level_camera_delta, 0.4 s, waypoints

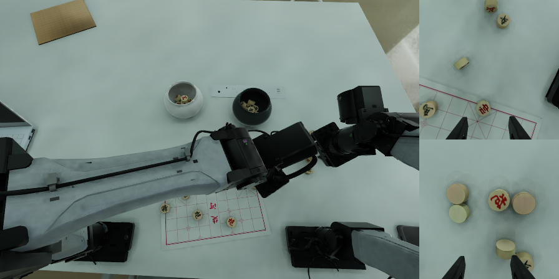R 320 500 185, 7 97 22, 45 17 -88, 48. L 148 448 98, 46 89 9, 47 -16 -87, 43. Camera 561, -1 92 40, 100 1 0

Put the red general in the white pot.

R501506496499500498501 L500536490510525522501
